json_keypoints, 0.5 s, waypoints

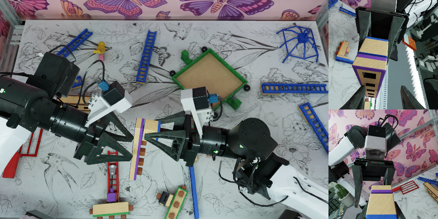R 190 28 332, 12 98 13, 88 -5 -46, 31. L 164 77 319, -25 -85 -46, -83 -6 55, 54. Camera 3 2 866, 40 0 -92, 0 -100 0
{"right": {"points": [175.5, -90.1, 316.1, 167.9, 29.2, 343.6, 212.9, 26.6, 320.0]}, "left": {"points": [193.9, 179.6, 373.8, 133.4, 75.1, 339.2, 195.0, 79.3, 298.3]}}

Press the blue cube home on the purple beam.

{"right": {"points": [174.3, -89.3, 324.7, 180.3, 28.4, 349.2, 198.4, 27.6, 340.6]}, "left": {"points": [193.1, 179.5, 373.3, 132.0, 75.0, 339.2, 194.4, 79.3, 297.3]}}
